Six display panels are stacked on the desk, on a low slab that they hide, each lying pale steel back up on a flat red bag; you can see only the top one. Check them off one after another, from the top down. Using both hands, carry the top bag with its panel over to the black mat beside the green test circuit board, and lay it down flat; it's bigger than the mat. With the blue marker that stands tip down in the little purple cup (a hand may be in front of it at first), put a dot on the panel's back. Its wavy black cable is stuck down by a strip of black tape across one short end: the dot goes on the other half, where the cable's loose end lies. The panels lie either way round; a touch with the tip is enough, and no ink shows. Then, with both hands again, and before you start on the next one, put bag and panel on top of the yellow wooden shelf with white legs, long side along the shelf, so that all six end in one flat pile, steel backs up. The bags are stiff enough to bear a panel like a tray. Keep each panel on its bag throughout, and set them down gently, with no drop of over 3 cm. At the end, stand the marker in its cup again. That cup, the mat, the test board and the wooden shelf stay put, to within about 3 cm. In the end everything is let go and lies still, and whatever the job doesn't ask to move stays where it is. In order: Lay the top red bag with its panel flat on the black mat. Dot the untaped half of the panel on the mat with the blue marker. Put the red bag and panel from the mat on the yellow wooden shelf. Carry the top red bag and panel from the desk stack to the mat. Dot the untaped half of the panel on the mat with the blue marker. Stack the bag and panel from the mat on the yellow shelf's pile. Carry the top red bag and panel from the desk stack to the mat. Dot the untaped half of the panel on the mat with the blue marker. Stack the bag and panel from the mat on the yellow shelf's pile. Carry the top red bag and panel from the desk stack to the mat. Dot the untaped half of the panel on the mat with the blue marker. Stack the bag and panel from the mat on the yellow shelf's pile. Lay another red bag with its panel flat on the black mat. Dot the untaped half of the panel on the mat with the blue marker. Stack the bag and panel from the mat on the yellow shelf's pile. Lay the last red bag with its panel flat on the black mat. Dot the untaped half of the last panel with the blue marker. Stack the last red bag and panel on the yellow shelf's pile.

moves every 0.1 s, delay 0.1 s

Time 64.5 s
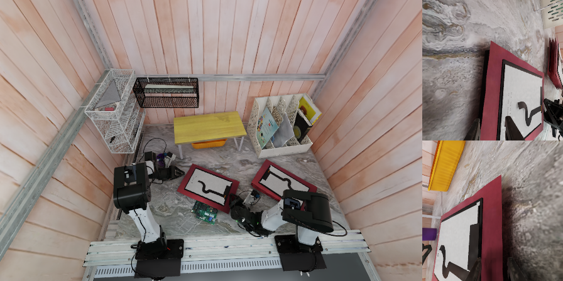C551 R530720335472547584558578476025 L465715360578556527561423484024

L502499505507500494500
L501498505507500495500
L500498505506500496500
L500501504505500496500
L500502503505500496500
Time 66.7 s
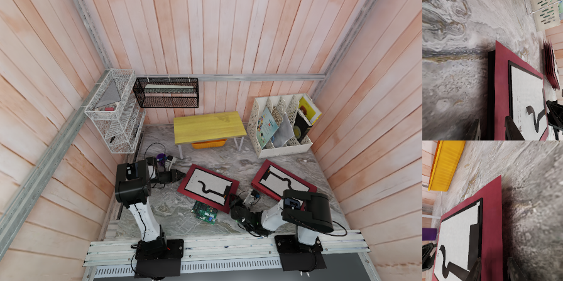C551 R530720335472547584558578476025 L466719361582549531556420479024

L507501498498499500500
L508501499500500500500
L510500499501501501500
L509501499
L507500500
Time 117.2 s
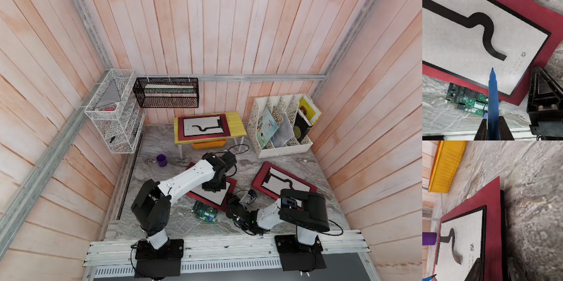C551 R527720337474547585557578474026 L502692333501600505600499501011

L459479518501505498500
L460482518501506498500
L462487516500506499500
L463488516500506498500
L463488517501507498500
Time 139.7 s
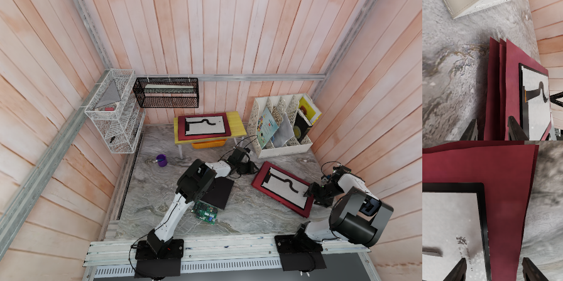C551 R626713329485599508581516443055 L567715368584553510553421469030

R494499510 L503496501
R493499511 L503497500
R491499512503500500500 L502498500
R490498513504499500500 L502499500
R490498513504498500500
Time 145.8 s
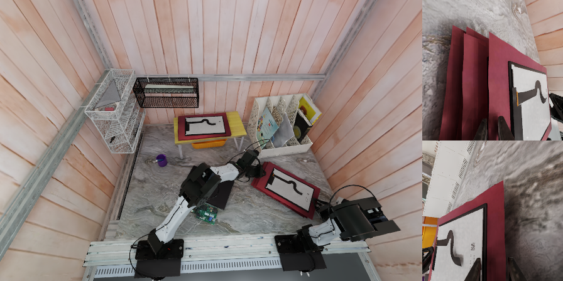C551 R633715329488546588552579466026 L577712362582556512556425465011

R500500500500501501495 L504491500
R499500500500500501494 L502492501
R499499500500500501495 L501492501
R499499500500500501495 L501493501
R498499501500500501507 L501493500
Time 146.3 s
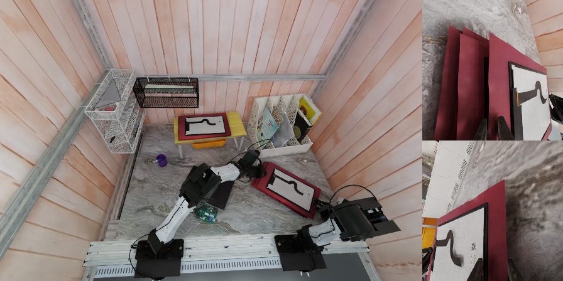C551 R634715329488546588551579465023 L577712362581557513557426465011

R498499501 L501493500
L501493500
L501494500
L501495501
L501495501
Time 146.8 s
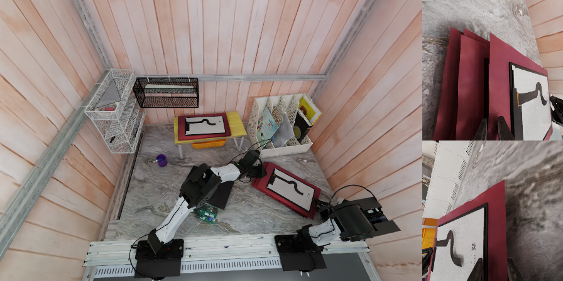C551 R634715329488546588550579465023 L577711362581557514559427466011

L501495501
L501496501
L501496501
L501496500
L501496500
L501496500
L501496500
L501496500
L501497500
L501497500
L501497501
L501497500
L501497500
L501497500
L501497500
L501497500
L501498500
L501498500
L501498500
L501498500
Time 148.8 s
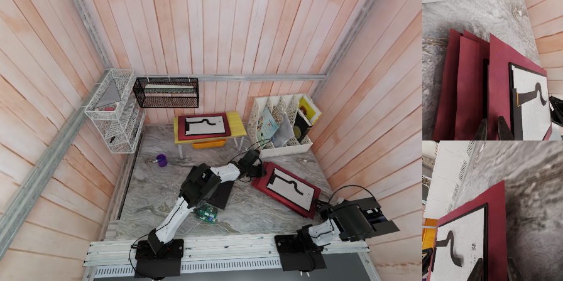C551 R633715329488546588550579465023 L577711362581557514558426466011

L501498500
hold
L501498500
R501501497500498497500
R502501495500498495500
R502501493500498497514
R502501492500499499506
R503501494
R504500495 L498508500
R504499497 L497512500499499504500
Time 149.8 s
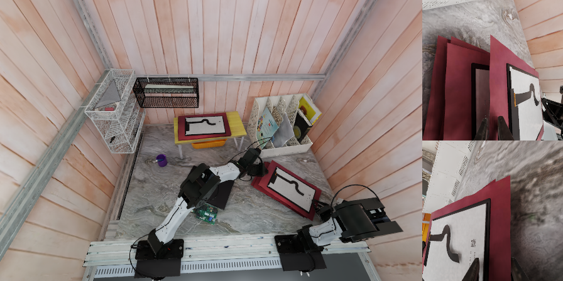C551 R632715327487546588553578467029 L578707363583554514555425464010

R504499497499502502500 L497513500499499504500
R505499498499502503495 L497513500499499504500
R505500498499502503495 L497512500499499504500
R504500498499502502494 L496513500499499504500
R504500498500502501494 L496513500499499504500
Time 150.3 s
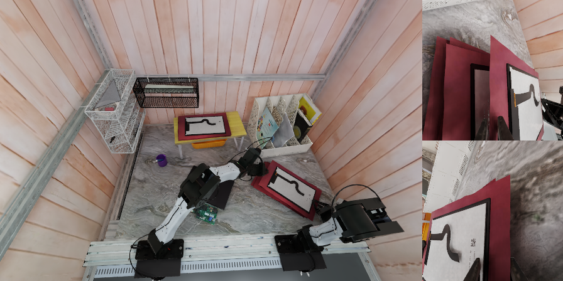C551 R632715327486546588551579466027 L578707362583554514555425464010

R504500499500501500495 L497512500499499503500
R504500500500501499507 L497512500499500503500
R504500500 L497511501
R504500500 L497510501
R504500500 L497510501
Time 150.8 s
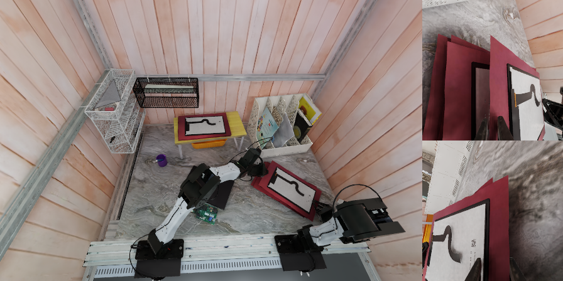C551 R633715326486546588549580466026 L578707362582555514556425464010

R504500500 L497510501
R503500500 L497508501
R502499500 L497506501
L498504501
L498502500
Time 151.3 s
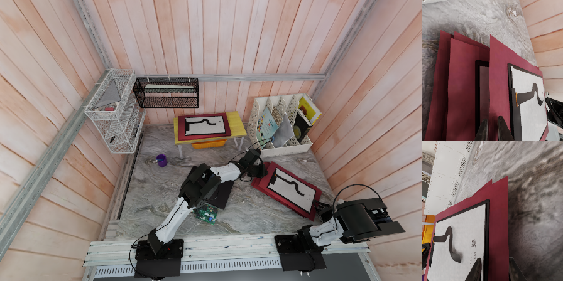C551 R633715326487546588550579466025 L578709362582556513556426464010

L499502500
L499502500
L499502500
hold
L500501499499500500500
L501501498498500499500
L501500498498500498514
L502500498498500498500
L502498498498500497496
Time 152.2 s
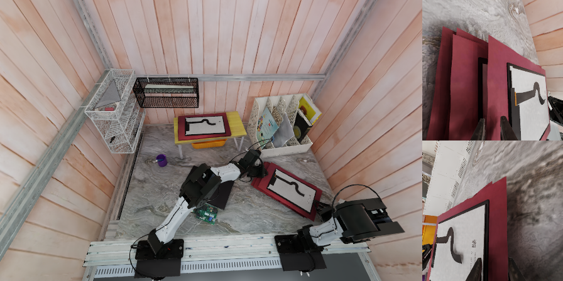C551 R634715326488546588552578466024 L578711361581557512557426465023

R497501500500500502507 L504494498498500495494
R496502500 L504492498498501494500
R495502501 L505491498497501493505
R495502500 L506491497497501493507
R495502500 L506490496497501492506
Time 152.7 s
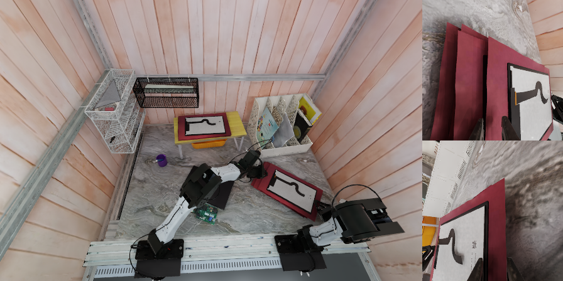C551 R635715326489546588553578466022 L578712361581557512557426465021

R496502500 L506491497497501492508
R495502500 L506492498497501492505
R496501500 L505492498497501493500
R496501500500500502507 L504492498497501494500
R496501500 L504492498497501494500
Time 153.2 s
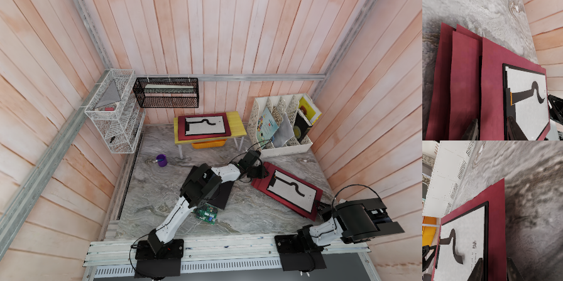C551 R635715326489546588552578466022 L578712361582555511555424465028

R496501500 L504492498497501494500
R497501500 L504493497498501495495
R497501500 L504493497499501496495
R498501500 L504493497500501497494
L504494498501501498494
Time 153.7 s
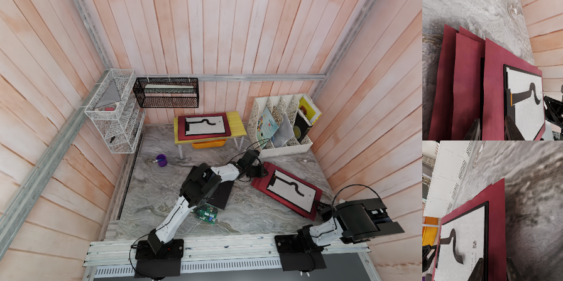C551 R634715326488546588551579466022 L578711362584553511553422468023

L504494497501501498494
L504494496501502498494
L505494496501502498494
L505493496501502498494
L505493495501502498495
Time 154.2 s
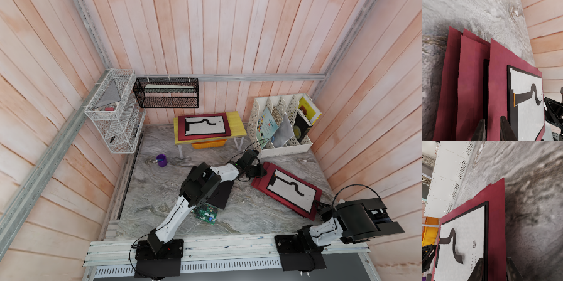C551 R634715326488546588550579465022 L577711363584553511554422469013

L505493495501502498495
L506493495501502498495
L506493494501502498495
L506493494501502498495
L506494494
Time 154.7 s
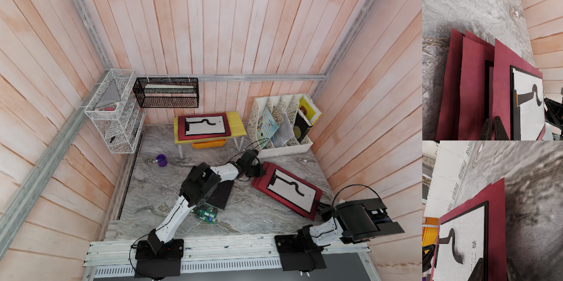C551 R634715326489546588550579465022 L577711363584553512554422469003

L506494495
L506494495
L506494494
L506494494501502498507
L505494495
L505494495
L505494495
L505494495
L505494495
L505494495
L505494495
L505494495
L505494495
L505494494
L505494494
L505495495
L503497496500503498514
L501499498501504498508
R499501500499499500514 L494498502501504499509
L487497506500504499500
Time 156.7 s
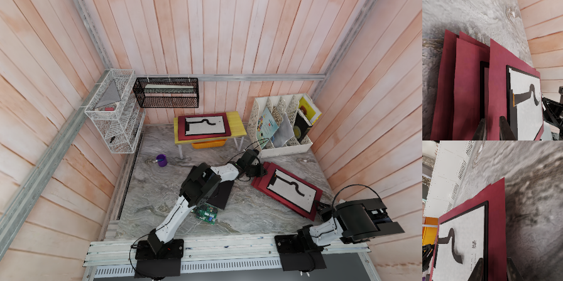C551 R634715326489546588551578465027 L578710363586551510551421467013

L479499513500502501513
R502498500501501500500 L470504524500498504510
R502498500 L466506529500495505506
R503497499 L466511531499493506500
R505497498 L466516533500491508500
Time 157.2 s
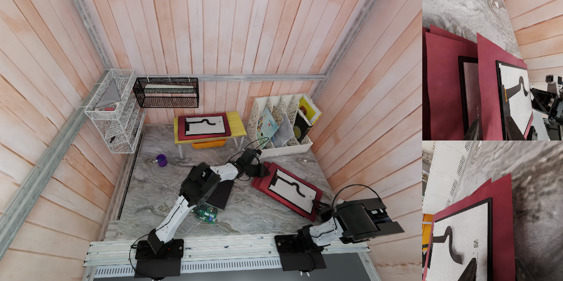C551 R633716326487547587551579465035 L579707360589545501542418463026

R506497498501502498500 L467518534500490508500
R507496498501502497500 L467520533500490509500
R509495497501503497500 L469523531500490509500
R509495496501503497500 L469527530499489509500
R510494496501503497500 L470531530499489509500
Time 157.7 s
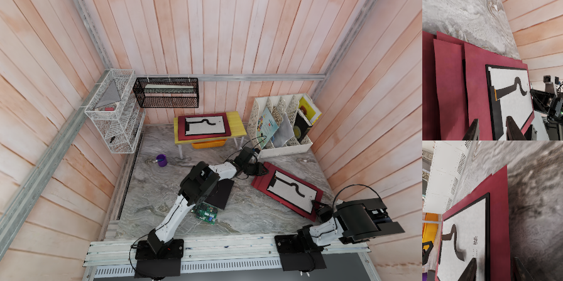C551 R632716325486547587549580465035 L578706362590543502541417461026

R510494496501503497500 L469534529498489510500
R511495497501503496500 L469534529498489511500
R511495498501502496500 L468535528497489512500
R512495499501502495500 L467536528496489512500
R512495499501502495500 L467537528496489512500
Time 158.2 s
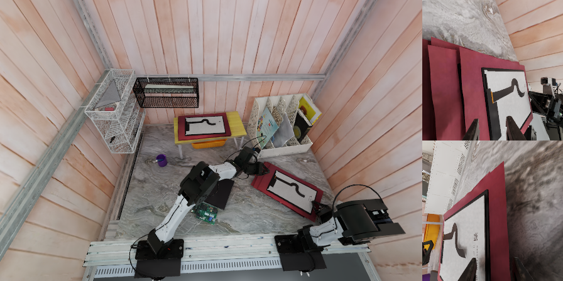C551 R631716325486547587547580464035 L578705362591542502539417460026

R512495499501502495500 L467537528496489513500
R511495500501501495500 L471535525497489512500
R508497500501501496500 L479530515497492511500
R505498500 L489523504497495508500
R503499500 L496513498498498505500
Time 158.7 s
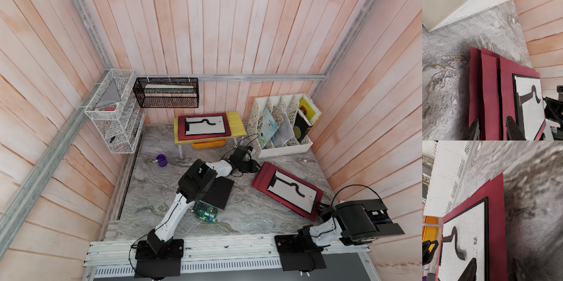C551 R634715324489547588550579464035 L570713369586550509549420466026

L500504498
L501500498
L501498499
L502497499
L502497499
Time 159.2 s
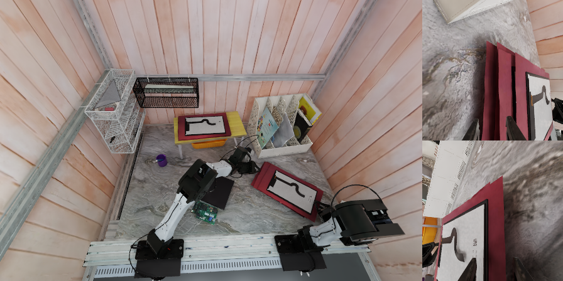C551 R634714324490547588551578464035 L569715369585552510552421467026

L502497499
L502497500
L502497500
L502497500
L502497500
L502497500
R501500498 L502497500
R502500496 L501497500
R502500496 L501497500
R499501497 L501497500
R496502499500498502495 L501497500
R496502499500498503495 L501497500
R497502500500498502494 L501497500
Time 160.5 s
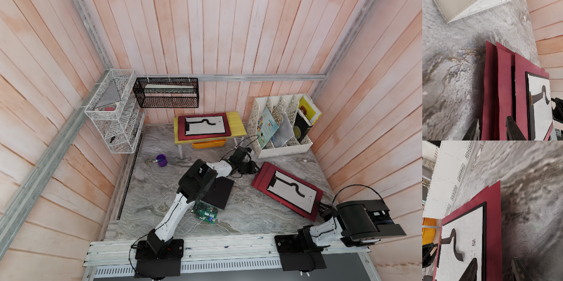C551 R636714324491546588551578464031 L569715369585552510552421467026

R497502500500499502494 L501498500
R497501500500499502494 L501498500
R497501500500499501494 L501498500
R498501500500500501494
R500500500500500500494
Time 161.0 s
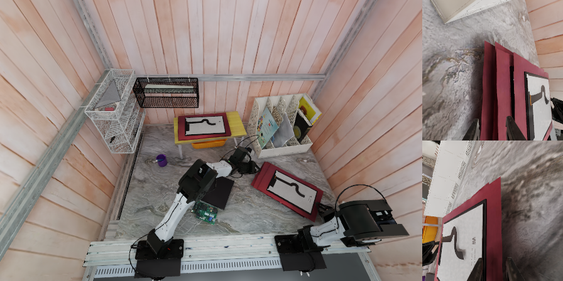C551 R635714324489546588551579465021 L569715369585552510552421467026

R500500500500500500494
R500500500500500500494
R500500500500500500494
R500500500500500500495
R500500500500500500495
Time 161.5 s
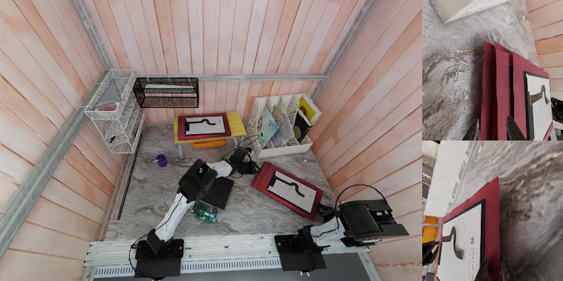C551 R635714324489546588551579465012 L569715369585552510552421467026

R500500500500500500495
R500500500500500500495
R500500500500500500507
hold
hold
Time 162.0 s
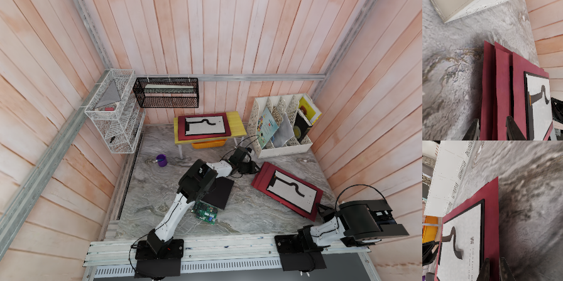C551 R635714324489546588551579465010 L569715369585552510552421467026

R500495499497501500500
R500490499495502500500
R496486502495503500500
R491486505495504501500
R485493508495503504500
R480500510496503506500
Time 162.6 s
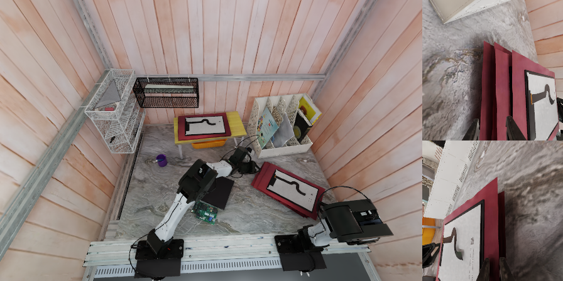C551 R634709325493549587554575462010 L569715369585551510551421467026

R481505511496503506500
R483506511497503504500
R492505507497504502500
R496505506497504501500
R498505505497504500500
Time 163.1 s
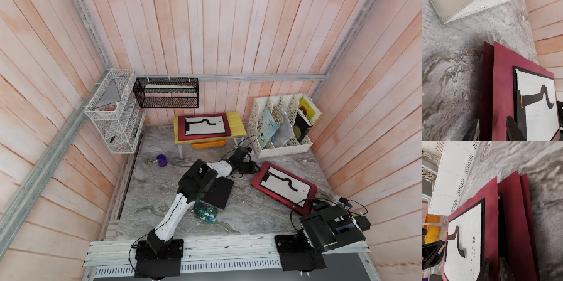C551 R626709328490550586549578460010 L569715369585551510551421467026

R497505506497503499500
R500504504497503499500
R501504504498502497500
R500503504499501495500
R499502505500499493500
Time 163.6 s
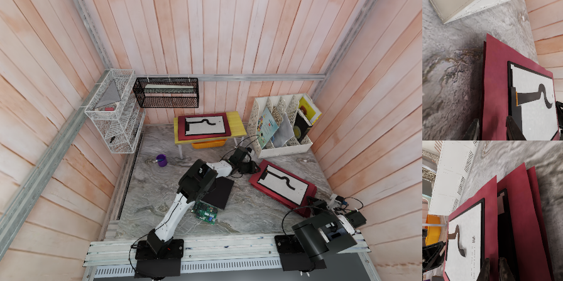C551 R623709330490550586549578460010 L569715369585551510552421467026

R498501506500498492500
R499502505500499493500
R500503503500499494500 L502498499
R502503501499500495500 L503497498
R502503501499500495500 L503497497
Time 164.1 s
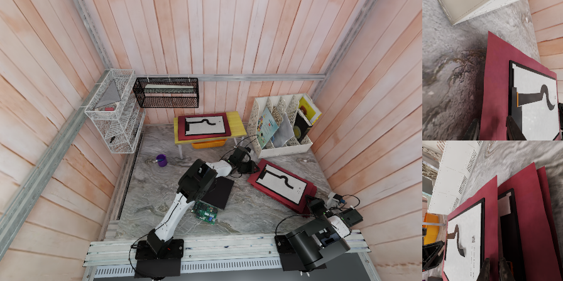C551 R622709332491550586552576461010 L568716370584553511553421468027

R502502501499500495500 L503497498
R502503501499500496500 L503497497
R502503500499499496500 L503497497
R502503500499499497500 L503497498
R502502500 L503497498
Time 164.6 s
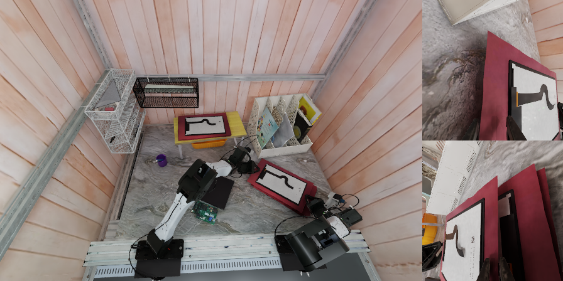C551 R622709332492550586553575461010 L568716370584553511553421468027

L503497498
L502497498
L502498498
L502498499
L501498499
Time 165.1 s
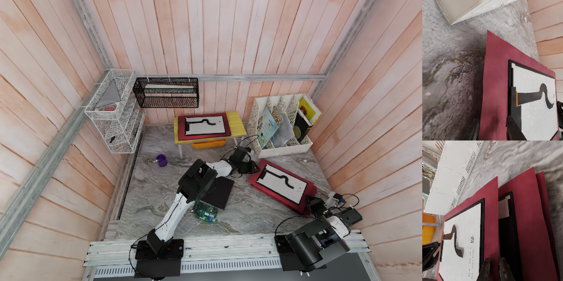C551 R623709332493551586555574461010 L569715370585552510552421468027

L501498499
L501499499
hold
hold
L501499499500500500495
L501499499500500500495
